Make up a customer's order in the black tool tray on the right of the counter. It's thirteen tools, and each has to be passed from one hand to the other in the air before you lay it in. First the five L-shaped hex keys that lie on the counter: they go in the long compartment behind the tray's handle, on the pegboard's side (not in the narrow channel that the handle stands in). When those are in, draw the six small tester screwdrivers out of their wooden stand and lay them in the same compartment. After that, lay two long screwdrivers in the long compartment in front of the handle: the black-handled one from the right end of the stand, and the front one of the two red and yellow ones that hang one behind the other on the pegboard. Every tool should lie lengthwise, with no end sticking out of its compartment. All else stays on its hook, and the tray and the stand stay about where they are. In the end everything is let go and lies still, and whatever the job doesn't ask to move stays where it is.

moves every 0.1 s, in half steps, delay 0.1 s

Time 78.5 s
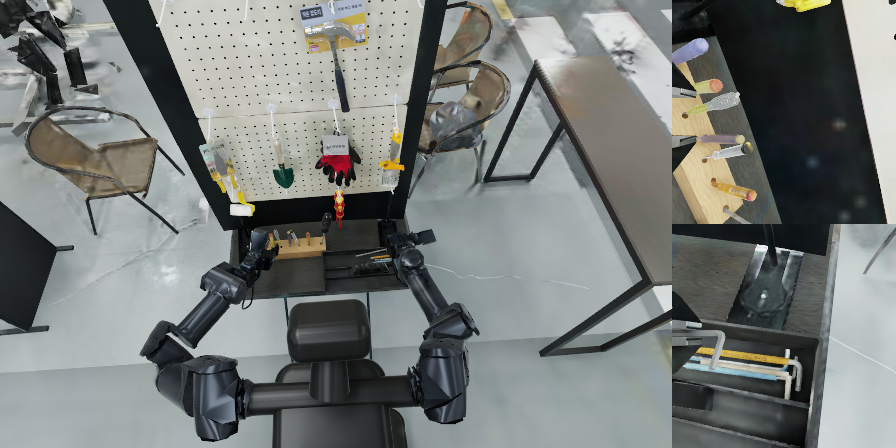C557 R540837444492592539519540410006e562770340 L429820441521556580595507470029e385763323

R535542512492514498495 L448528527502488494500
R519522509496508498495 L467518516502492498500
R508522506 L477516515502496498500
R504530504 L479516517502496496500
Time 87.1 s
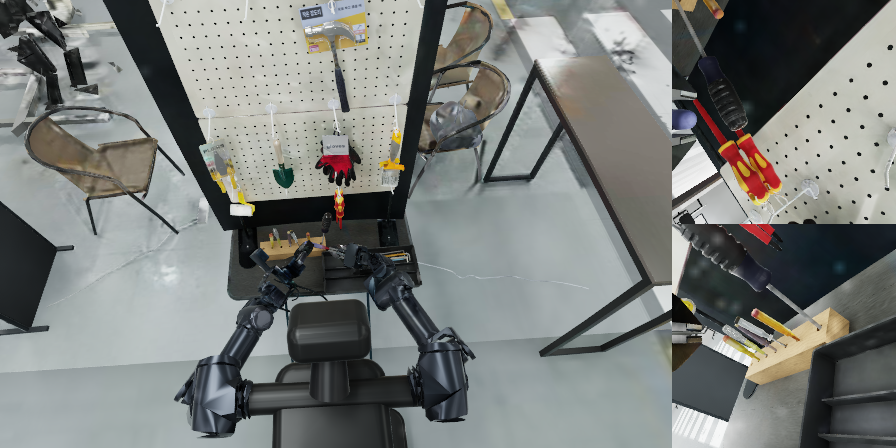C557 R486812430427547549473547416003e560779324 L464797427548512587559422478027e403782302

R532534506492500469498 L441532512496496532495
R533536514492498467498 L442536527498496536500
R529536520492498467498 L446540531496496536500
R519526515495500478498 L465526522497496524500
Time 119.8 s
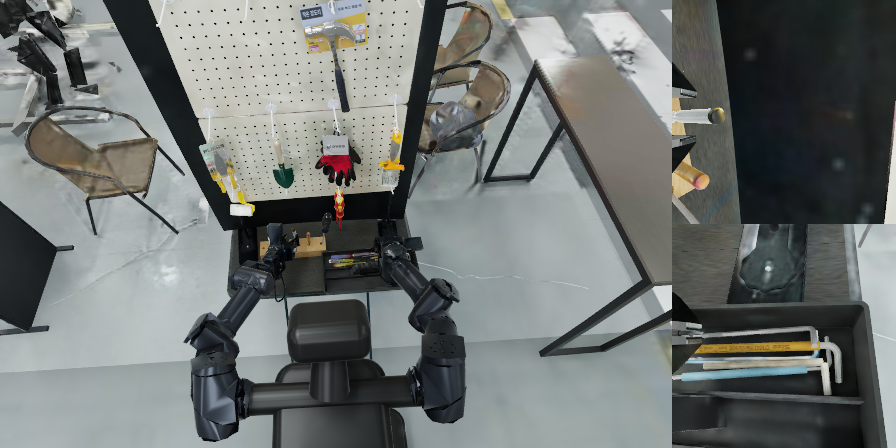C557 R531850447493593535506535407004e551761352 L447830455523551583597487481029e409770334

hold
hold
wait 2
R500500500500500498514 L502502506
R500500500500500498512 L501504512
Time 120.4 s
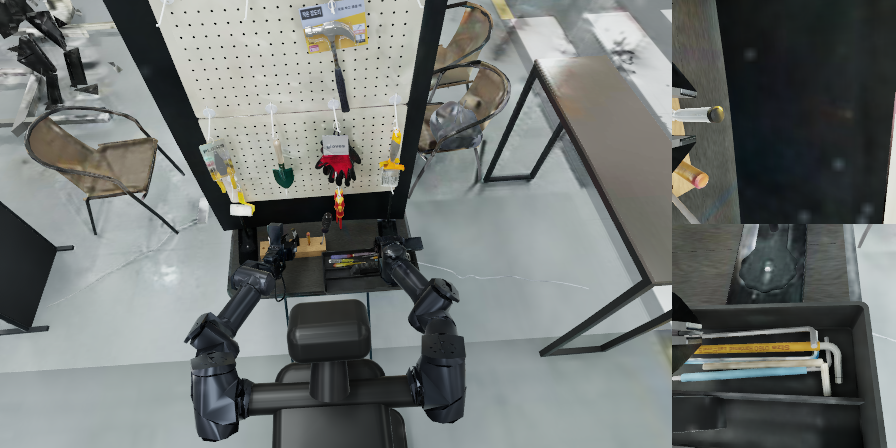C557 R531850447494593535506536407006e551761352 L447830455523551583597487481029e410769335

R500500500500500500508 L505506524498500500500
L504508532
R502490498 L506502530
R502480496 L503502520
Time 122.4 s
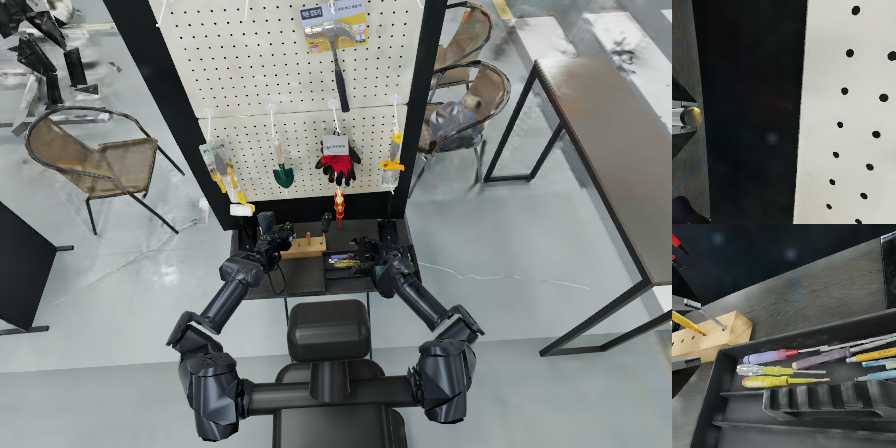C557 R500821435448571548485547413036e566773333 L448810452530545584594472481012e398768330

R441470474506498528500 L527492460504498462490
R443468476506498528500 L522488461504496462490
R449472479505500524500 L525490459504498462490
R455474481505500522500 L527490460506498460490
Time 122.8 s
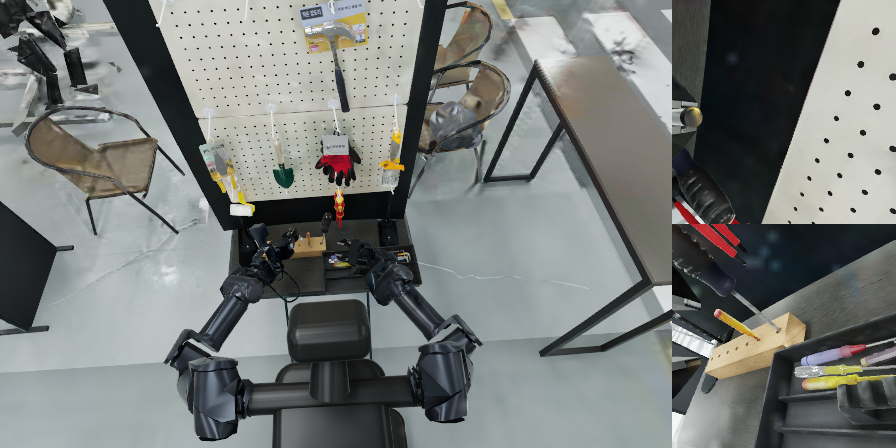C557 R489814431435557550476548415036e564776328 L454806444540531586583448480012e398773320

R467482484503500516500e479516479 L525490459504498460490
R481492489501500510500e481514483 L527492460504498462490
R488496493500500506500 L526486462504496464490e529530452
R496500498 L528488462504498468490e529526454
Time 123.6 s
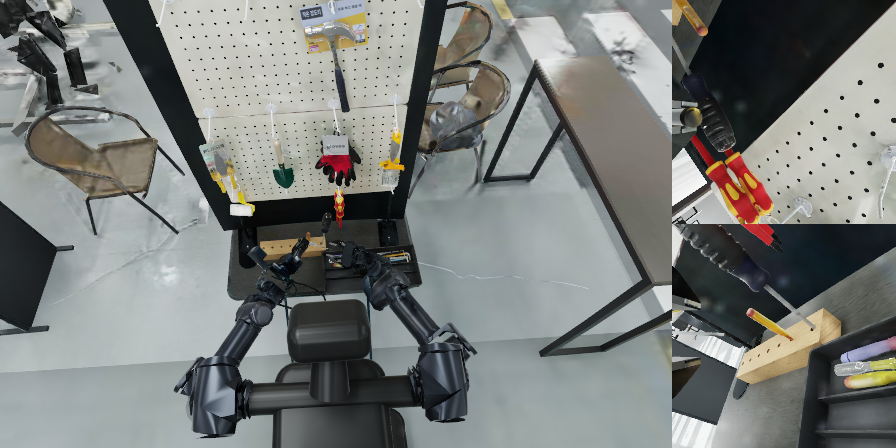C557 R484811429430550551472547416036e561779325 L463801433546510588559423478012e404781307

L515490487500500496490
L513492489
L513494489
L513492489
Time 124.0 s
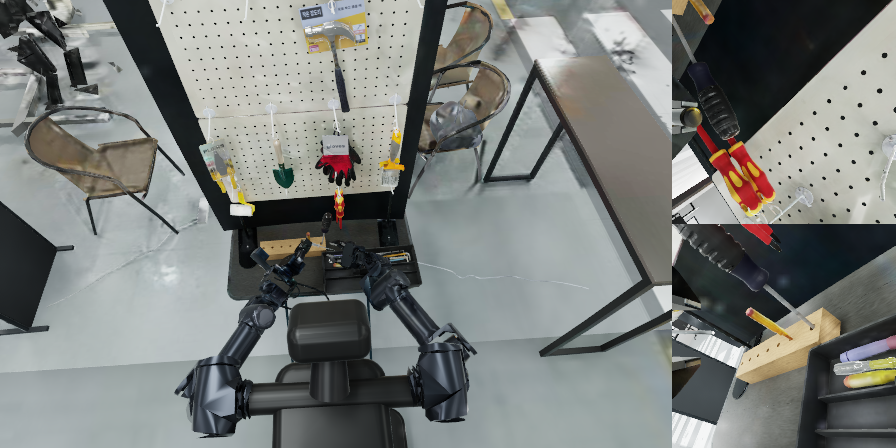C557 R484812429430550551472547416036e561779325 L465799431546509588558422478012e405782305

L513492489500500498490
L509494491
L504498494
hold
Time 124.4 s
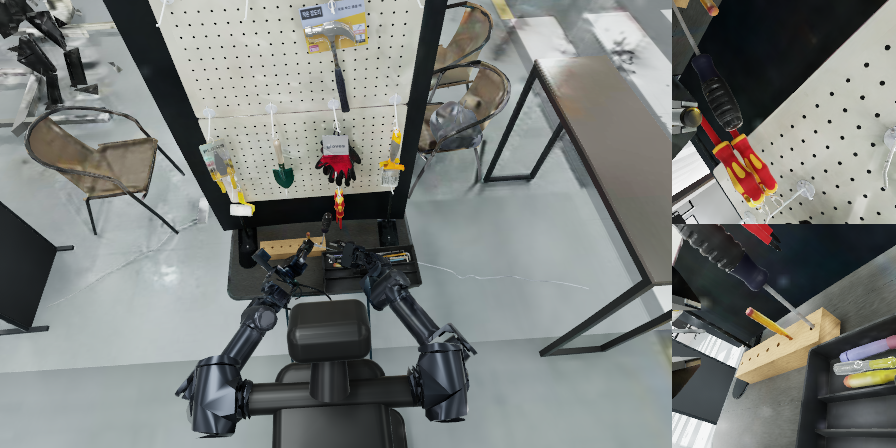C557 R484812429430550551472547416036e561779325 L467798429546509588557421478012e405782304

hold
hold
R500500500500500500464
R500500500500500500464
R500500500500500500477
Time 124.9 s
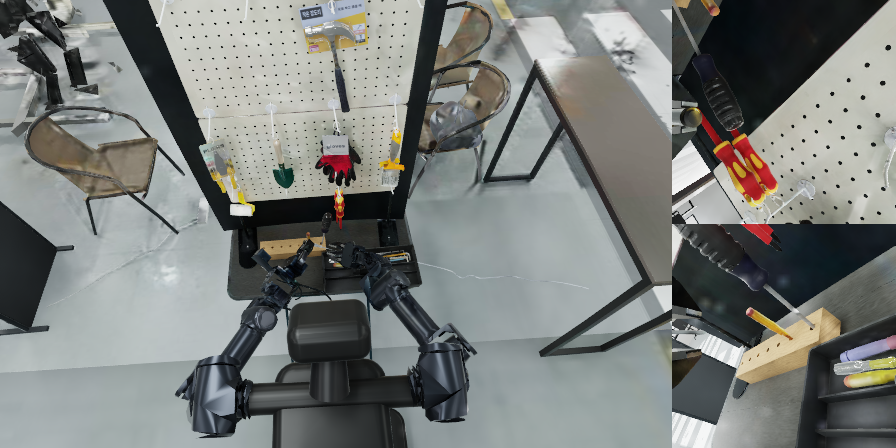C557 R484812429430550551472547416004e561779325 L467798429546509588557421478012e405782304

hold
hold
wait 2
L498498500500500498514
L498498498500500498514
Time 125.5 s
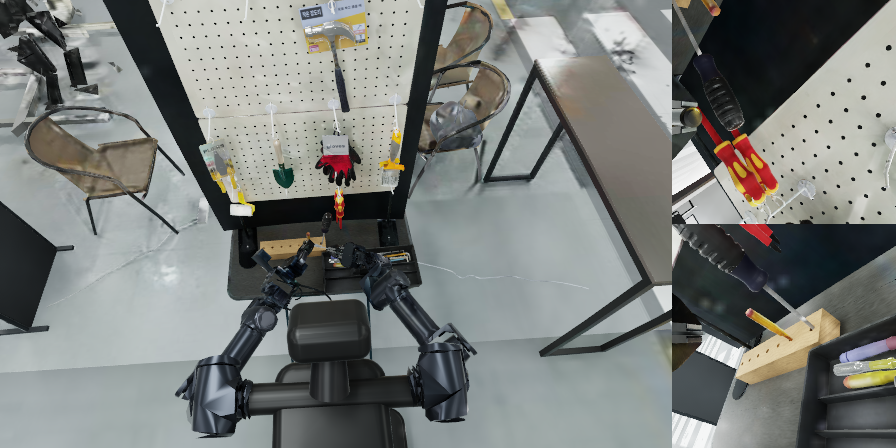C557 R484812429430550551472547416002e561779325 L467798429546509588557421478013e405782303

R508506498500500496499 L487496489500500502511
R516512501498500492499 L475498482500500506500
R536524506495498484499 L474512492497500516500
R549530513495498476499 L480526505497500524500
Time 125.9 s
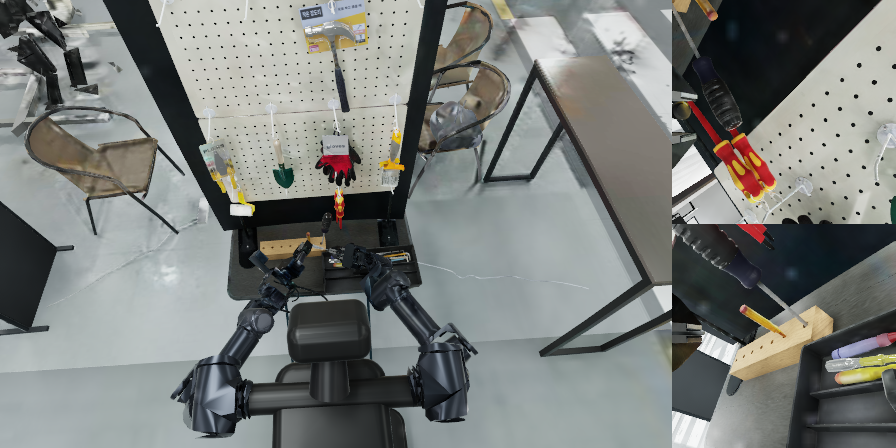C557 R486814429432554550475547415002e562778325 L464798427546511588560423478024e402781302

R563532524496500472499 L489530519498502530505
R563532526496498470499 L492540528496502534505
R543518521497498480499 L497524522499500522500
R543518523497500482499 L497524522499500520500
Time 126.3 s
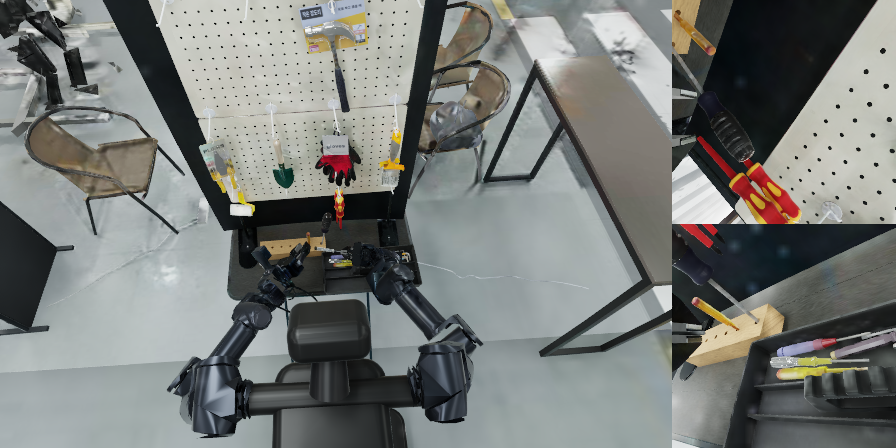C557 R496821432443568546486547413002e565775329 L462804430543521588574436479028e400780306

R555528525496498474499 L496538526496500530500
R547520521497500480499 L499526522497502522500
R545516523497500480499 L501522522499502520500
R555530523494498474499 L496536528496500530500
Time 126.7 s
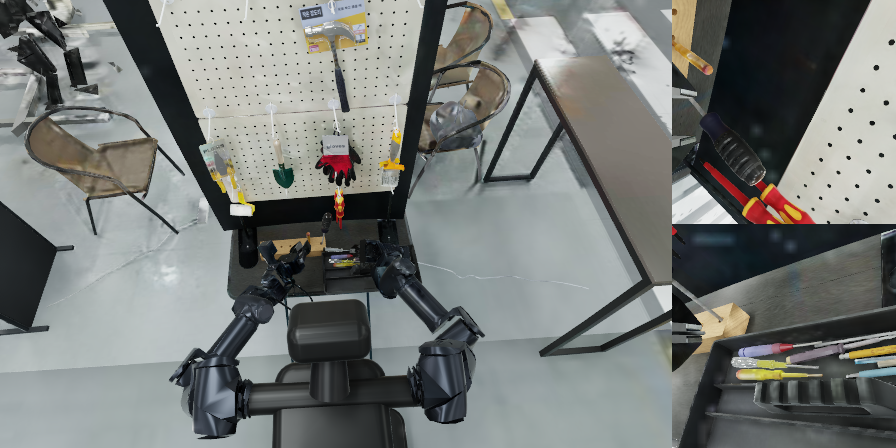C557 R506826435454578543495546411002e567772335 L461810435538530587585451480029e401778313

R545518523497500480499 L499526520497500520500
R545516525499500480499 L499522524499502520500
R555528525496498474499 L496538528496502530500
R543518521495500482499 L499524522497500522500
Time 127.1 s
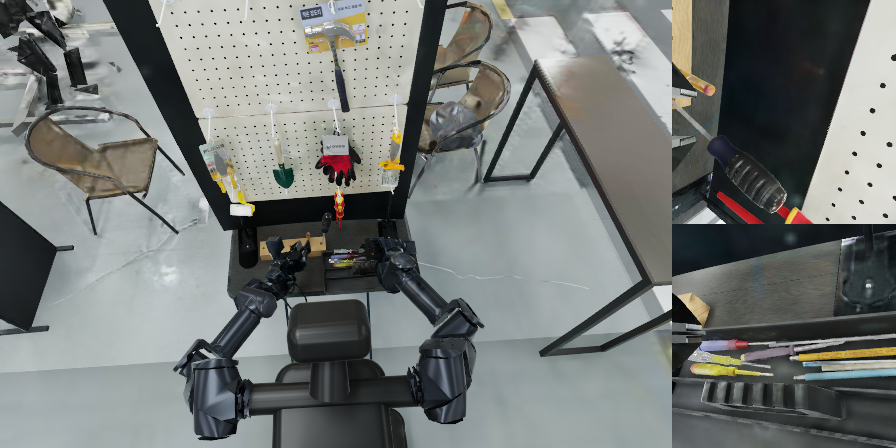C557 R514831438466585540503543410002e567769339 L460816439533538587592465480029e403777318

R543514523497500480499 L499522522499500522500
R553526525496498474499 L494536526496500530500
R539518520497498482499 L499526520497500520500
R531518520499498486499 L501520522499502520500
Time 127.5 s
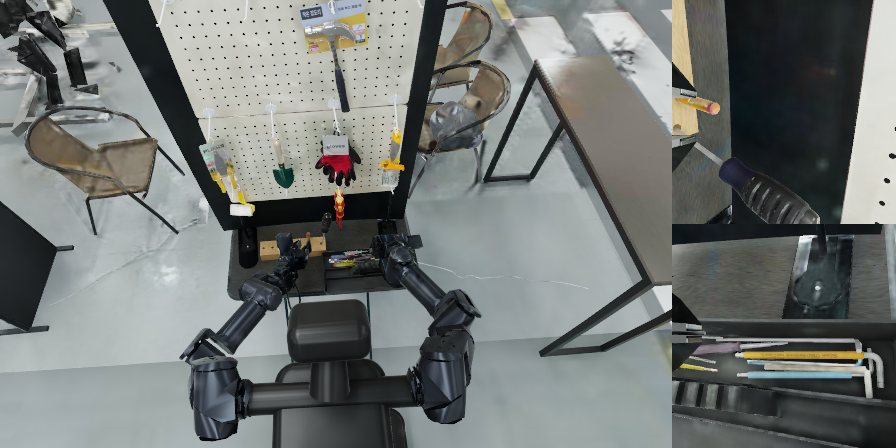C557 R524837442479591537510539409002e565765344 L460822444525544586596482481029e406775324

R533530518497498484499 L499530524496500526500
R531528518497500484499 L501524524497500522500
R517524515500500492499 L503516520499502514500
R505522512 L499516514499500512500
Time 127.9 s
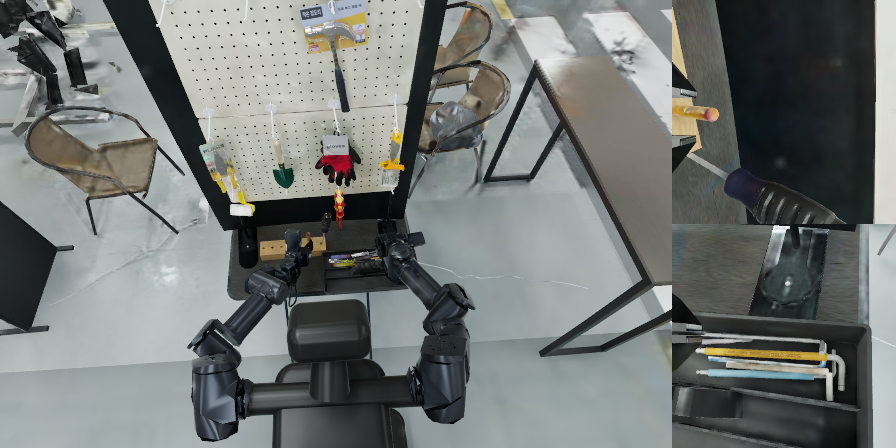C557 R530843445488593534515536408002e561763348 L460826448519549585598496481029e410773330

R506524506500502498499 L501514512498500508500
R504516508 L501510510498500506500
R502512508 L500508508500500506500
R504510506 L500508506500500506500
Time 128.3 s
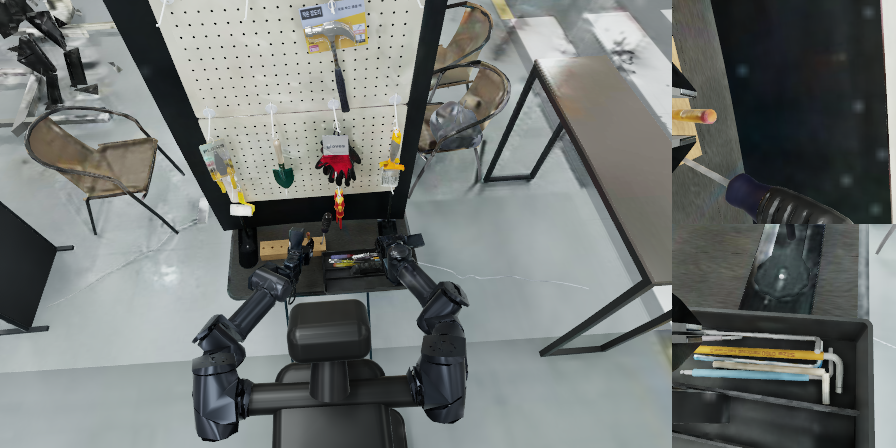C557 R530847445489593534516536408002e557762350 L461829450516550585598501480029e413772333

R504512506500500498499 L500508508498500506500
R504512506 L500508508500500506500
R502508508 L500506508
R502502506 L498506502
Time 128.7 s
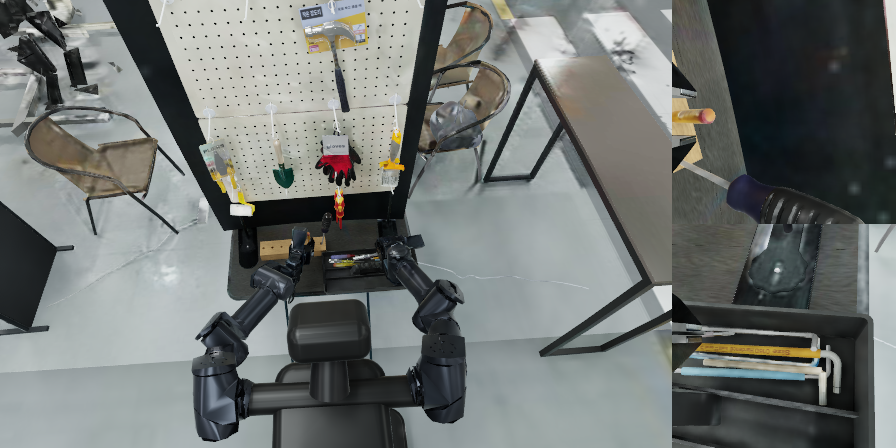C557 R531850446490593534516535408002e554761352 L461830452514551585598505480029e415772334

R500498504
R500496504 Le496494508
R500496504 Le496494508
R502498504 L496500504
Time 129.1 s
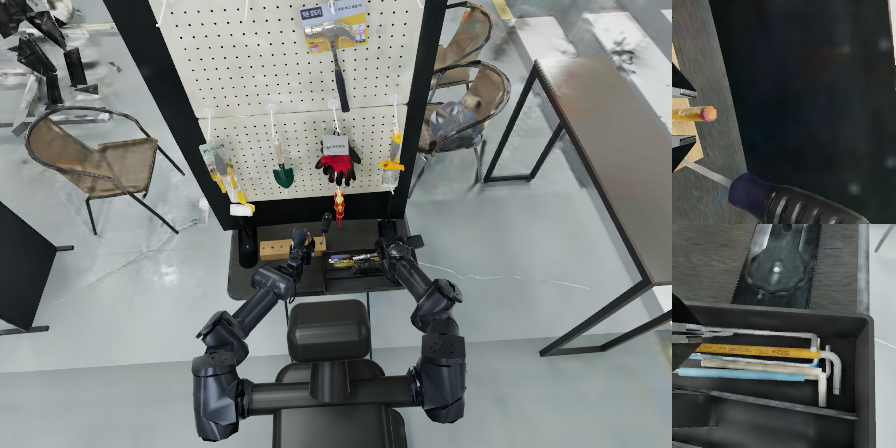C557 R531851446490593534516535408002e553761352 L461830452514551585598505480029e415771335

R502498504
hold
hold
hold
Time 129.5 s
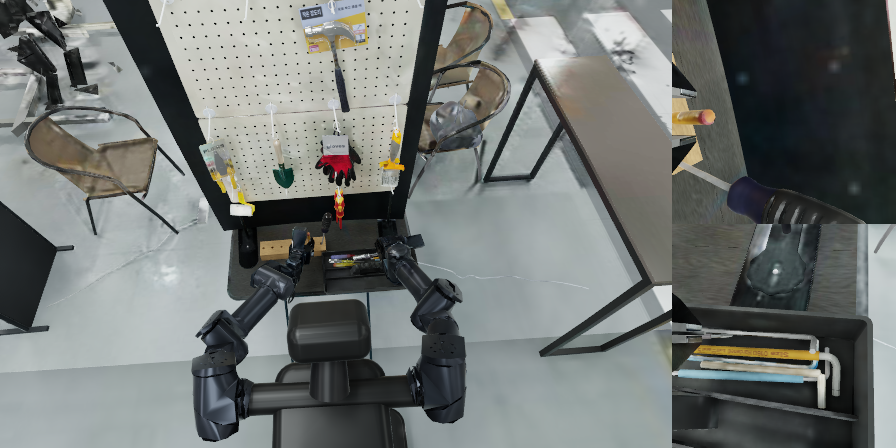C557 R531851446490593534516536408002e553761352 L461830452514551585598506480029e415771335

hold
hold
R500500500500500500514 L500502506498500500500
R500500500500500500514 L501504512
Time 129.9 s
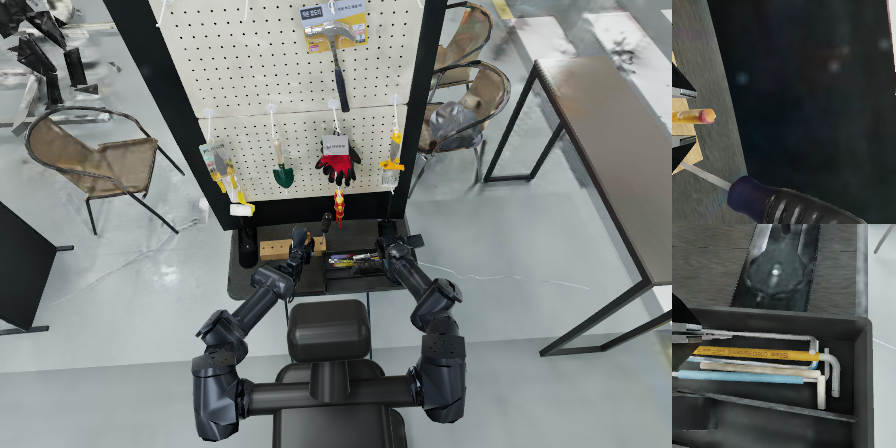C557 R531850447490593534516536408004e553761352 L460831452514551585598505480029e416770336

R500500500500500500510 L509504525
L510506535498500500500
R500492498 L508502531
R500484496 L505498522
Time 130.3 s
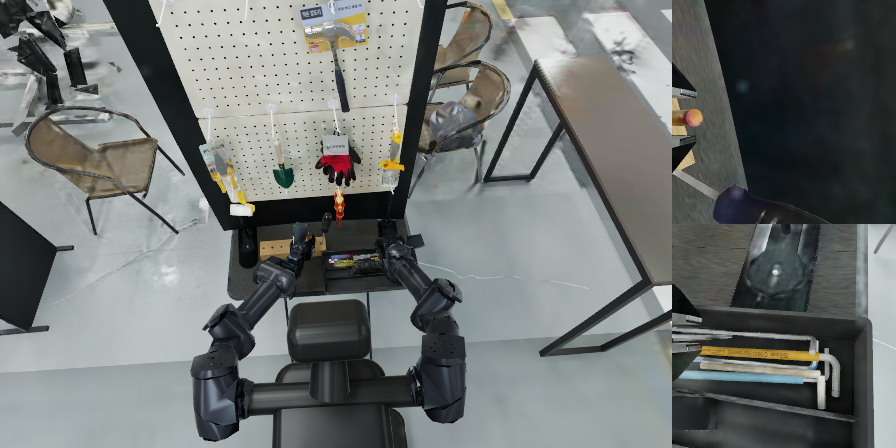C557 R531850447490593535516536408014e554761351 L462832458514553584598505480029e421768340

R499472490 L503500510500500500471
R499462484500500502500 L504500504500500500471
R485456483501500510500 L504500500500500500482
R477456481503502516500 L500500500500500500488e494492508
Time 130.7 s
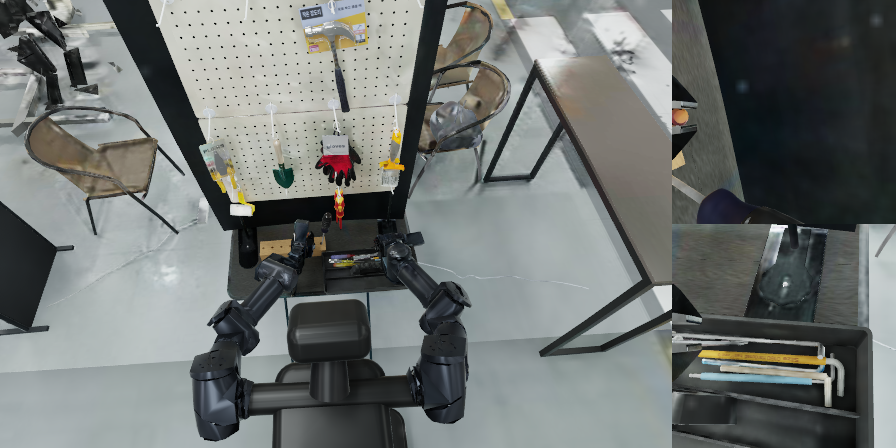C557 R529842445487593535515537408014e560763348 L462832459514553584598505480012e422767342

R463462478505502520500 L500486500500500500488e482490507
R457468477505502522500 L500472500500502502488
R455474479505502524522 L502448500
R459476481505502522522 L504432496
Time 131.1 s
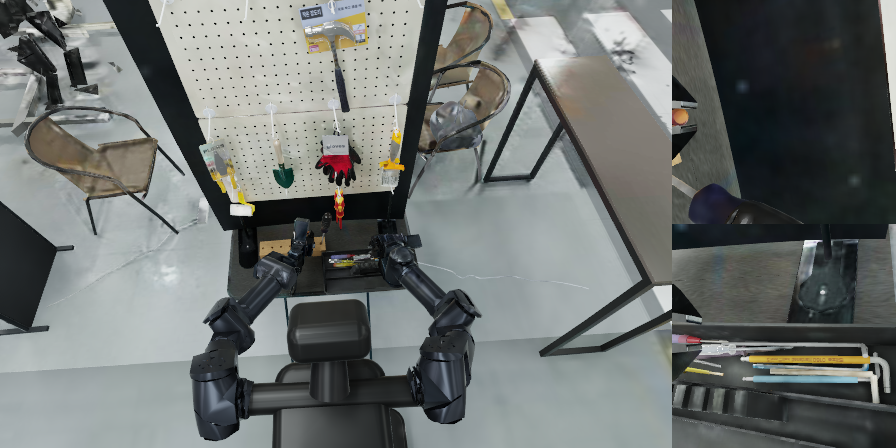C557 R521835442475589538508541409018e565766343 L462829459514553583598505480012e419766342

R475486484501502514514 L504442498
R471482486503502516500 L501448482
R461474486505504522500 L498450460500500496490
R473484486503502516500 L500466468
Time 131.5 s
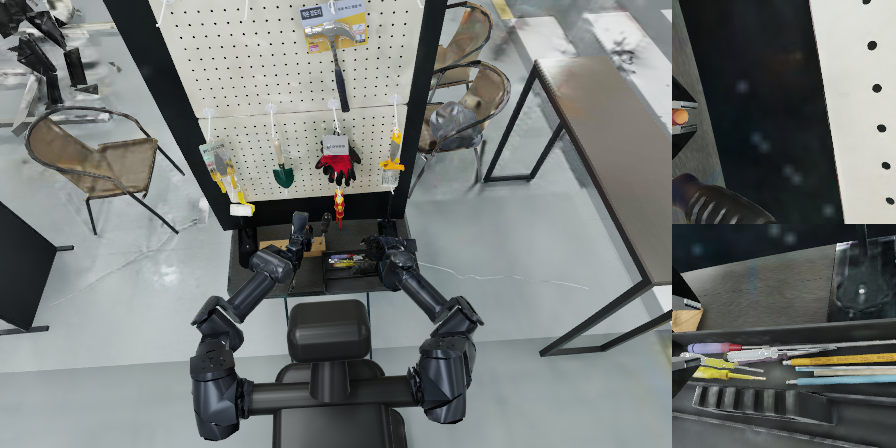C557 R513830439463583541501545411036e567769339 L462816457514552584598505481012e412765341

R471484484503502516500 L502486464499502486490
R457474483505502522500 L501488454500500474490
R449470479504502526500 L497490458500500466490
R449472479504502526500 L502494464498502462490
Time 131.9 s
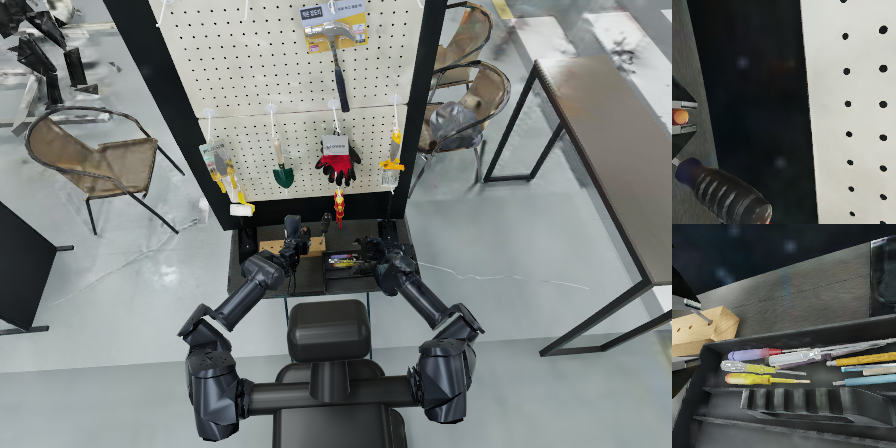C557 R505824436452576544493547412036e567772335 L461810450521549585598493480012e404767334

R449472479504502526500 L500494468498500460490
R447470479504502526500 L500494468498500460490
R449470479504502526500 L500496468498500460490
R449470479504502526500 L500494470500500460490
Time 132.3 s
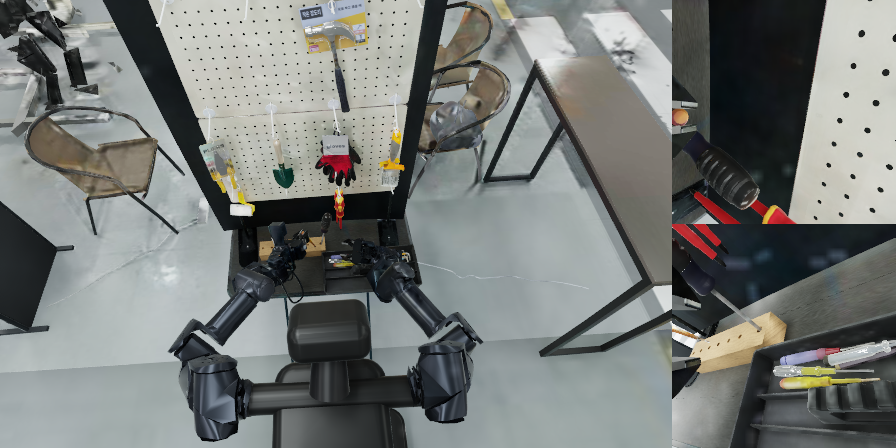C557 R494818433439563548483548414036e565775330 L461807444535540585591465479012e399771326

R457476481503502522500 L502494470498500460490
R461478484503502518500 L500496468498500460490
R475484488503502514500 L500492470498500460490
R483490491501500510500 L500496470498500462490
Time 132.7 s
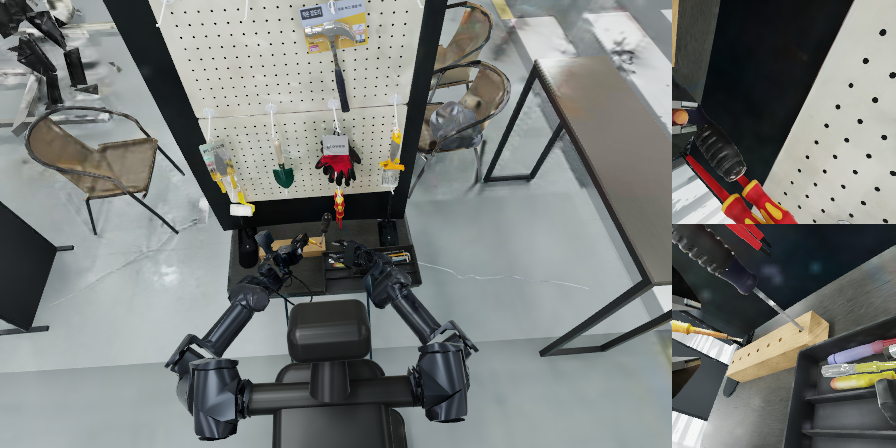C557 R485812430431552551474548416036e562778326 L461804439545527585577441478012e397774318

R494498496 L504490470498500464490
L510488469498498464490
L518486473499498476490e512516471
L521494477497500490490
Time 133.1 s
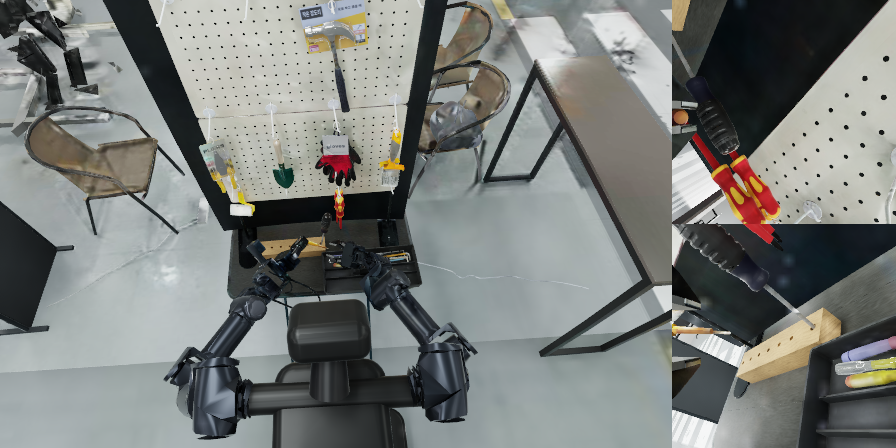C557 R484812429430550551473547416036e561779325 L462801434550515585561424477012e398777311

L519492483498502494490
L517492487
L515494487
L515494489498500496490
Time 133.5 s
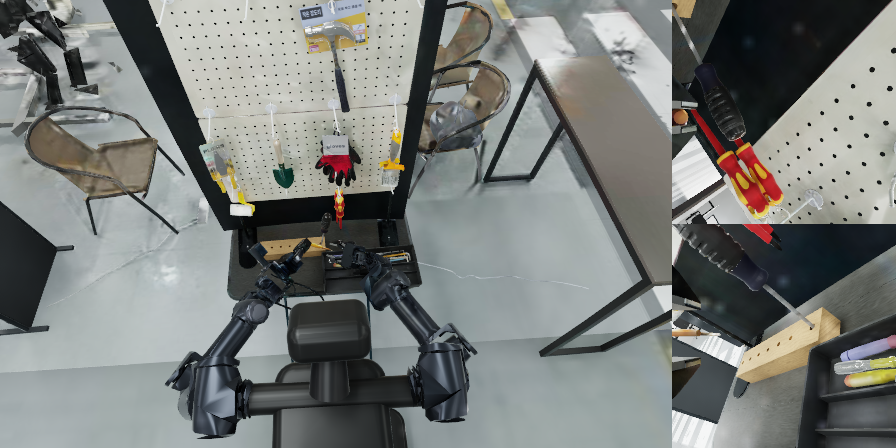C557 R484812429430550551473547416036e561779325 L465799431551514585559423477012e399778309

L515494487
L515494487496500494490
L513496491
L508500495
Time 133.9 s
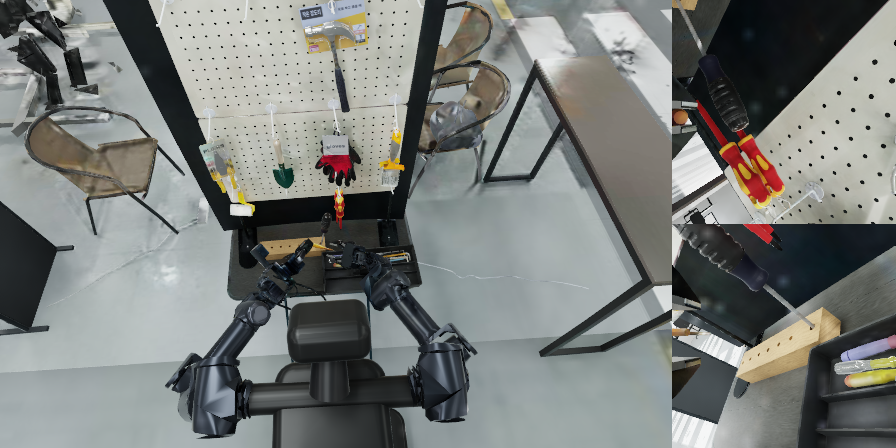C557 R484812429430550551473547416036e561779325 L466798430551513585558422477012e399779308

L506502496
L506502496
L504502496
L504502496
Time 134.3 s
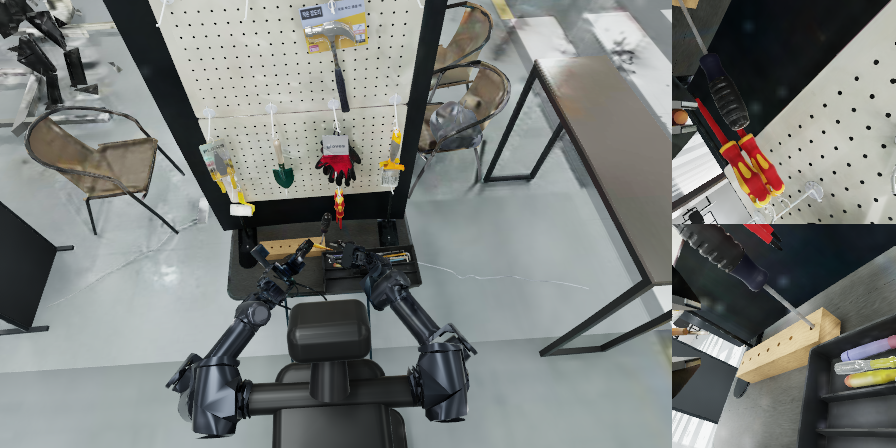C557 R484812429430550551473547416036e561779325 L467798429551513585557421478012e399779307

hold
hold
hold
hold
R500500500500500500464
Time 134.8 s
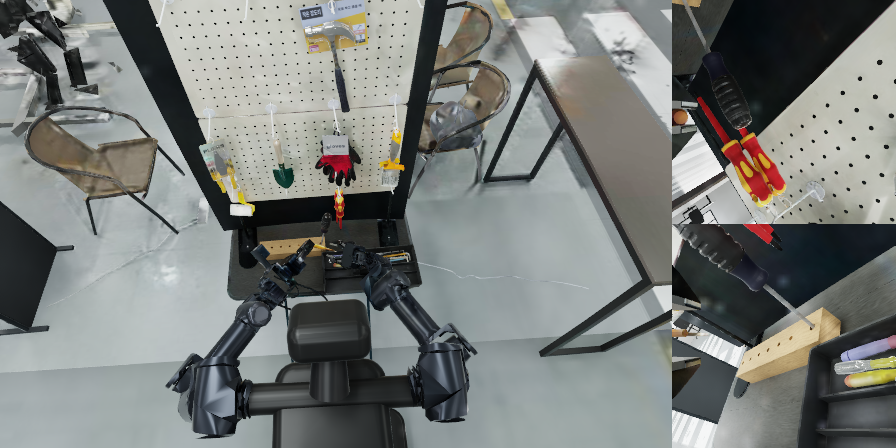C557 R484812429430550551473547416036e561779325 L467798429551513585557421478012e399779307

R500500500500500500464
R500500500500500500477
hold
hold
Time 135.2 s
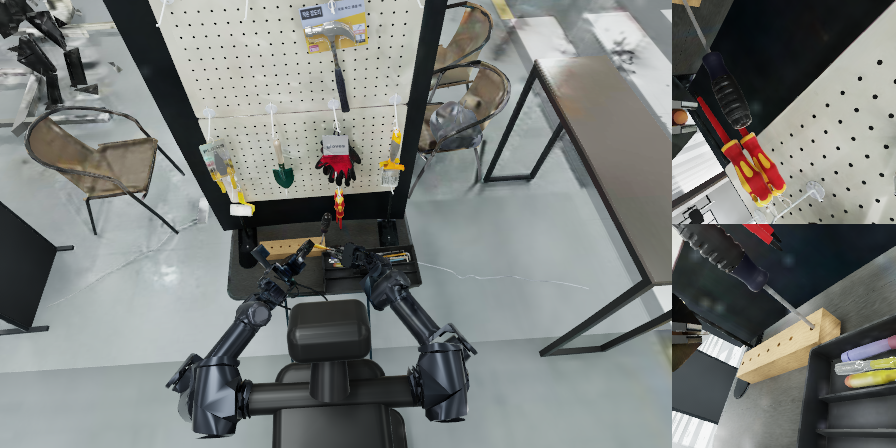C557 R484812429430550551473547416003e561779325 L467798429551513585557420478012e399779307

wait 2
L498500500500500502514
L496498498500500502514
R508506500498500496498 L489494489502500504511
R516512501498500492498 L481490483502500506500
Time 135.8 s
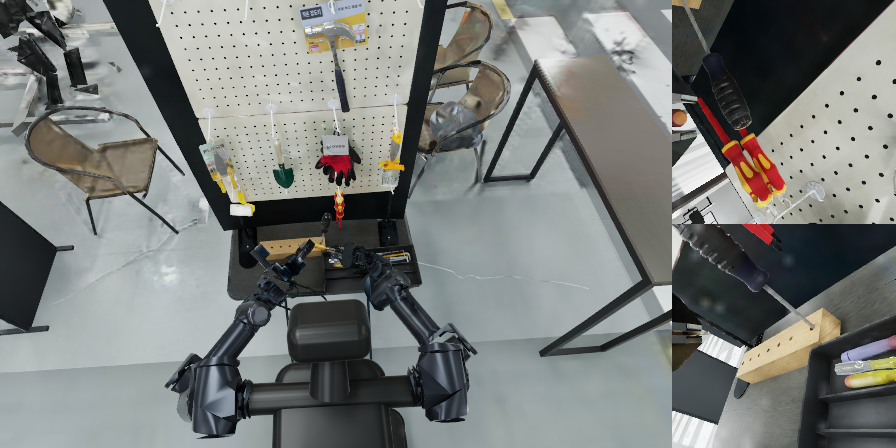C557 R484812429430551550473547416003e562778325 L466797428551514585558421478024e398778307

R534522506497498482498 L488492493503500516500
R547530511495496476498 L500494508506500526500
R559532520496496472498 L515494519508500531523
R565534524496496470498 L520496527506500532523
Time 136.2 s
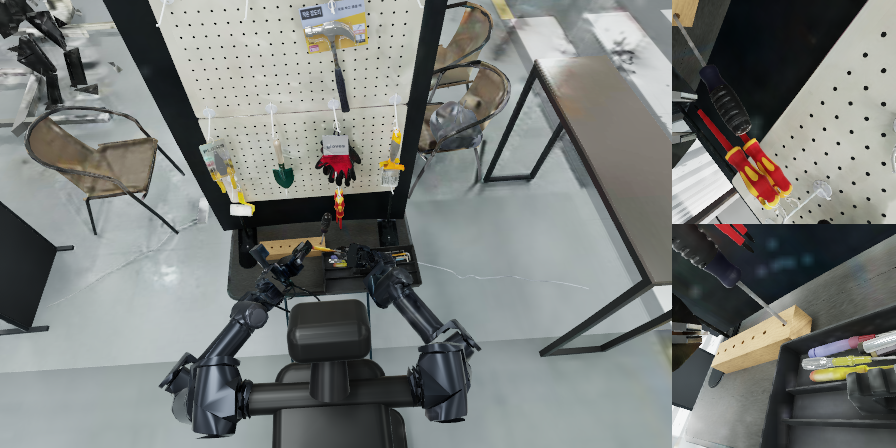C557 R492818430438563547483547414003e564776328 L465797429547520586571433476032e395777308

R543520519497498482498 L519496519505502520515
R543520521497498482498 L517496521505502520500
R553530521496496474498 L518504525504500530500
R543520519497498480498 L517496521505500522500
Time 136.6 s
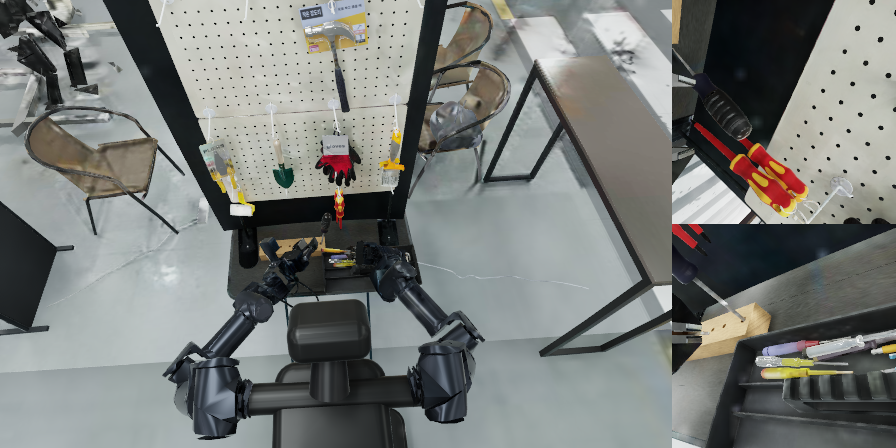C557 R501823433446572544491547412003e567773332 L468798432544525586581447475046e397776313

R543518521497498480498 L517494521505500520500
R555530521496496474498 L518502527506500530500
R545520519497498480498 L519496521505502520500
R543518521497498480498 L519496521505502520500
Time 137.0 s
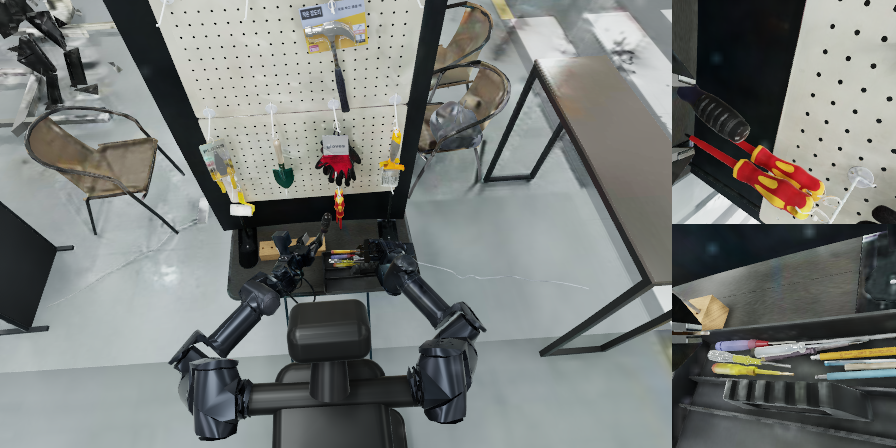C557 R510828437457581541500545411003e568770337 L471798437539530587589463473046e399774320

R553530521496496474498 L516504527506500532500
R541520519497498482498 L517496521505500520500
R543518521497498480498 L517496521505500520500
R555528523494496474498 L516506525504500530500
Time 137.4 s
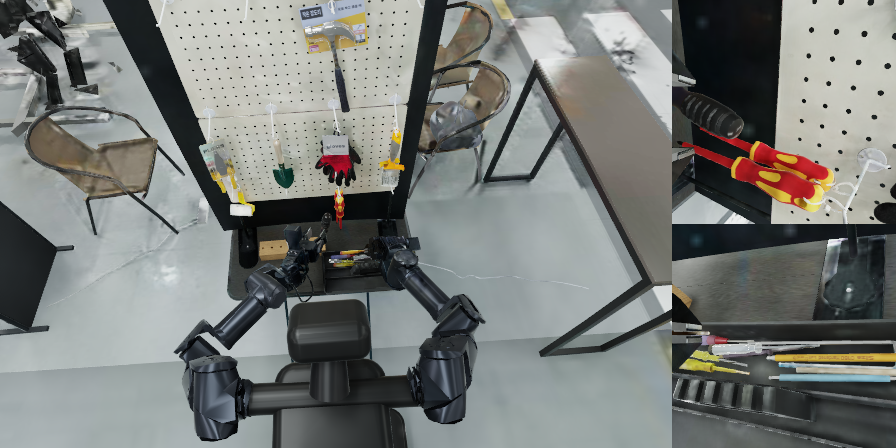C557 R519834440469587538509542410003e567767341 L474798441533533588594480472046e402773326

R539518518495498482498e483490521 L519498519505502520500
R531520518499498484498e479492517 L513502519505500520500
R529532516497498486498 L509514519504500526500
R531532514497500486498 L515508515505502520500
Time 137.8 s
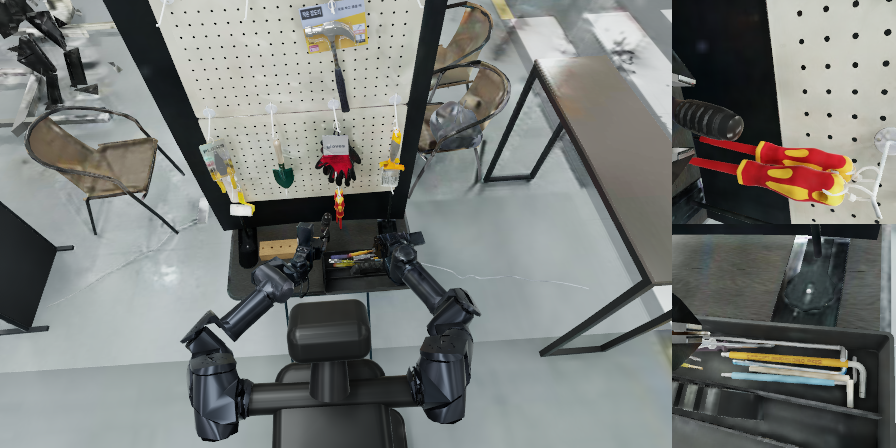C557 R527839443481592534517537409003e564764345 L476800444527536589596498472046e406771331

R515524513500500492498 L509508515503500516500e521498513
R504524508 L507510510501500512500
R504524506 L507506510502500508500
R504518506500500498498 L503504510502500508500
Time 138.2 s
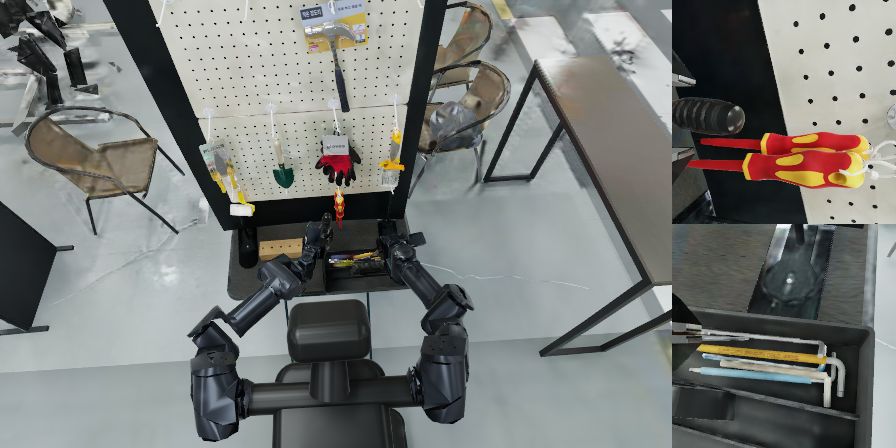C557 R530845444485593534519536409003e560763348 L478802447523537590596509472046e409770334

R504514504 L504504506502500508500
R502512504 L504502506502500506500
R504512504 L504504506502500506500
R502512506500500498498 L504504506502500506500
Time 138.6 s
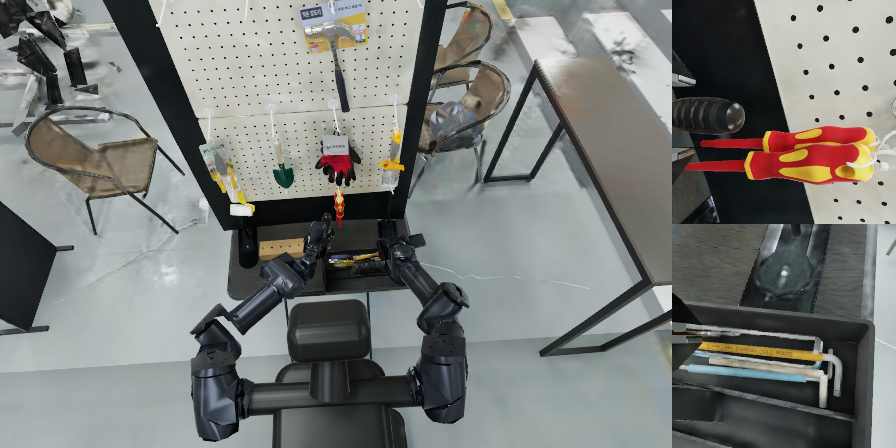C557 R531849445486593534520536409003e557762350 L479803448522537591595513472046e411770335

R502512506 L504504506500500506500
R500504504 L502500504
L502496502
hold
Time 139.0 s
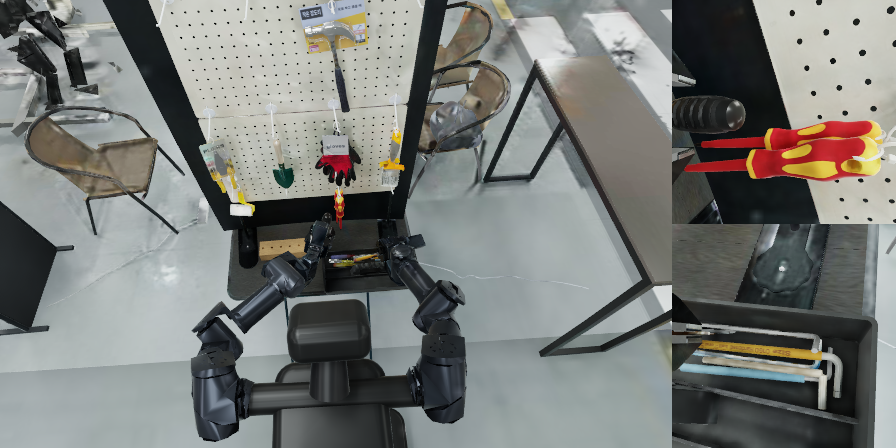C557 R531851445487593533520536409003e554761351 L479804449520537590595516472046e412769336

hold
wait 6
R500500502500500500514 L501502510
R500500500500500500513 L503502518
R498500500500500500510 L506504536
